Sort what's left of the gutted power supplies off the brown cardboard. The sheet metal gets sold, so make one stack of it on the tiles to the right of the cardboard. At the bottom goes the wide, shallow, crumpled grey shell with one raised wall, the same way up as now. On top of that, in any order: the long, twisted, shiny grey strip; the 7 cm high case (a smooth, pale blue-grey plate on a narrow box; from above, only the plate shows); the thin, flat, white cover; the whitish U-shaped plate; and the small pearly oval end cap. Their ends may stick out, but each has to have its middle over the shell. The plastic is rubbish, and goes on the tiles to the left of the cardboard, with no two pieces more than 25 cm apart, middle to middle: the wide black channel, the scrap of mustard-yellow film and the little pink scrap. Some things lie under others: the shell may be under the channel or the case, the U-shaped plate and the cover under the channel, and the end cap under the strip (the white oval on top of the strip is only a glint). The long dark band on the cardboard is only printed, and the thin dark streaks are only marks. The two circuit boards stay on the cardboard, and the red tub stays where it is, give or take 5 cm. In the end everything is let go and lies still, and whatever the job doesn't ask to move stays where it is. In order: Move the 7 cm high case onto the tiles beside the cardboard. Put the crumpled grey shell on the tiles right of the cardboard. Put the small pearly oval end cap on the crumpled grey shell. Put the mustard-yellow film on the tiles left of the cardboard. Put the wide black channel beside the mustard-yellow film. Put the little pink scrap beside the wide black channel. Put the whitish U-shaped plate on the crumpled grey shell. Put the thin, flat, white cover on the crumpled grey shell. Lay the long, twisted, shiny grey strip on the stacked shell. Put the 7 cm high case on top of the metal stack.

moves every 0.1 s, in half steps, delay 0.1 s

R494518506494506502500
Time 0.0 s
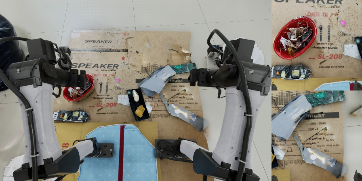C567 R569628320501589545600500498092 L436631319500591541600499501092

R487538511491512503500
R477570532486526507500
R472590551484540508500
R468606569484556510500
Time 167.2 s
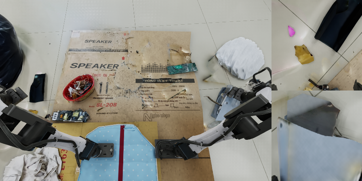C567 R649694322512594531585506448091 L348668307472591529570499571092

R521438493507500495500
R521420493506498494500
R521404493505498492500
R521394505506498487500
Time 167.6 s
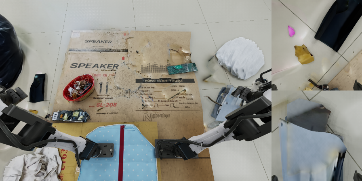C567 R651686320510594531584508447091 L348668307472591529570499571092

R521392516505498483500
R525386529503498480500
R531382540502498476500
R519412529496500484500
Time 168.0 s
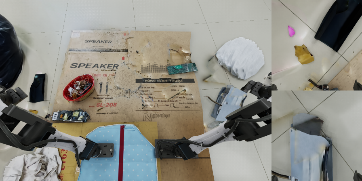C567 R656669322516593534585504447091 L348668307472591529570499571092

R494454519490500497500
R488490509488500502500
R496502508494502500500
R498502507
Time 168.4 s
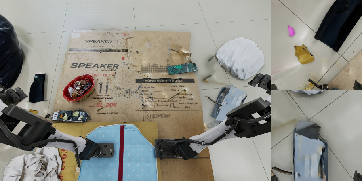C567 R657660324518593532585501448091 L348668307472591529570499571092

R496500506
R496500506
R496500506
R498500505
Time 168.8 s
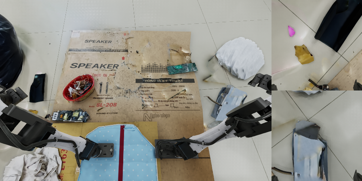C567 R657660324518593531585501448091 L348668307472591529570499571092

R497500503
hold
hold
hold
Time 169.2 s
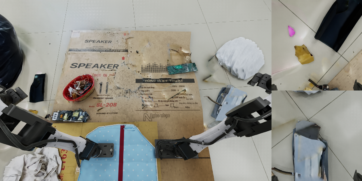C567 R656660325519593530585500447091 L348668307472591529570499571092

hold
hold
hold
hold
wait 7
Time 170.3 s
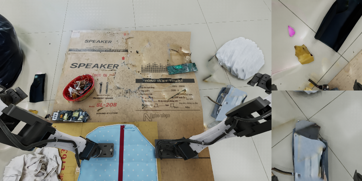C567 R656661325519594530585500447091 L348668307472591529570499571092

done
